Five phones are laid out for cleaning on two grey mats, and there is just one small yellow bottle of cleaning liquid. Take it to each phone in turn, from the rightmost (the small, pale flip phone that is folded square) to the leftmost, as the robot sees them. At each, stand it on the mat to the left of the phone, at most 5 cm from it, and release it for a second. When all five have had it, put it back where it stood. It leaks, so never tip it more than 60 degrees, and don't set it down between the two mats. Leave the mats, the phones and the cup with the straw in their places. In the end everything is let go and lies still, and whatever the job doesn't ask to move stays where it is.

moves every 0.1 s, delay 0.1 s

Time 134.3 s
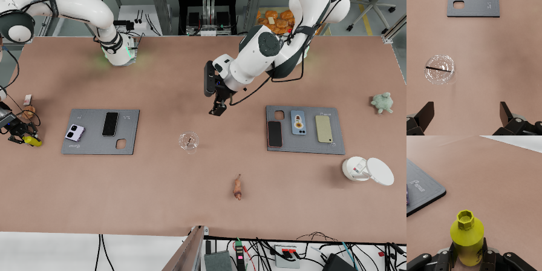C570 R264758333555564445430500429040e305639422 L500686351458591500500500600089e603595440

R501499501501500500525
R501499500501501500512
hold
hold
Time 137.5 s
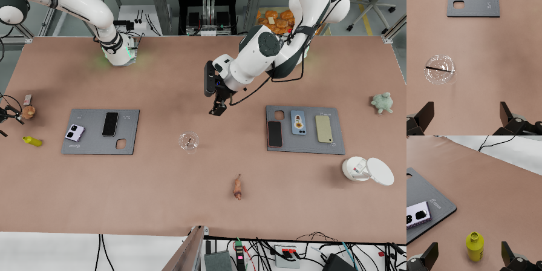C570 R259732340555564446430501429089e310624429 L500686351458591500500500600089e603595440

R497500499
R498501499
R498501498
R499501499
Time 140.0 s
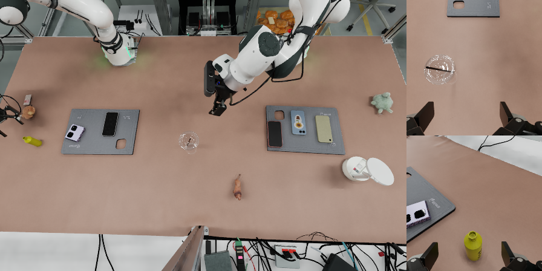C570 R258732339554564446430500429089e309625429 L500686351458591500500500600089e603595440

done
